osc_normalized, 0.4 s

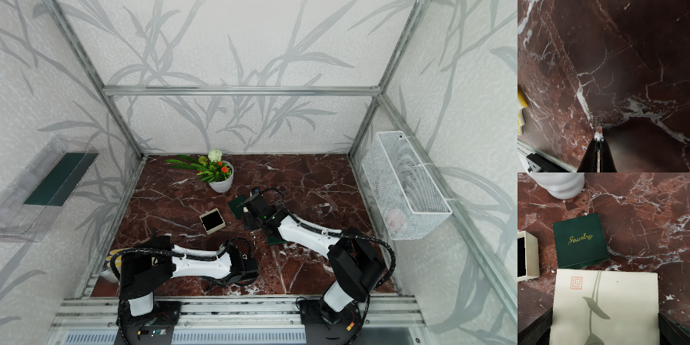R 320 -59 102, 58 21 -79, 28 -96 -4, 87. L 127 121 26, 27 48 -83, -27 -79 -54, 3. Camera -115 -59 905, 63 -1 -77, -1 -100 0

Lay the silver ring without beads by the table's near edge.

[0.000, 0.000, 0.000, 0.000, 0.000, 0.000, -0.77, -0.003, 0.002, 0.002, -0.005, -0.002, 0.001, 0.63]
